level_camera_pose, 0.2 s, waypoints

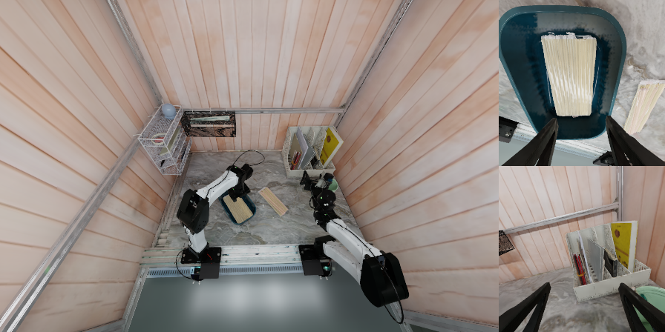R 351 635 450, 9 -5 100, 97 22 -7, 91. L -51 773 381, 1 100 1, 82 -1 57, 62. Camera 886, 1 78 62, 100 -1 0
R588659363509495600597522493091 L487693345501600501582499557062

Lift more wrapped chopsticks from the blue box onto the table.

L488702346495600497582506557062
